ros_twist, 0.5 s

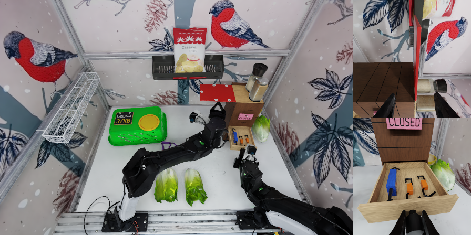R 281 -275 136, 95 -24 -18, -24 -97 1, 22. L 398 -126 332, 96 -26 0, 0 0 100, 51. Camera -130 67 884, 66 0 -75, -2 -100 -1

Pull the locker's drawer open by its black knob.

right_twist: {linear: {x: -0.012, y: -0.010, z: -0.016}, angular: {x: -0.04, y: 0.07, z: -0.05}}
right_gripper: {position: 0.040}
left_twist: {linear: {x: 0.000, y: 0.000, z: 0.000}, angular: {x: 0.00, y: 0.00, z: 0.00}}
left_gripper: {position: 0.052}
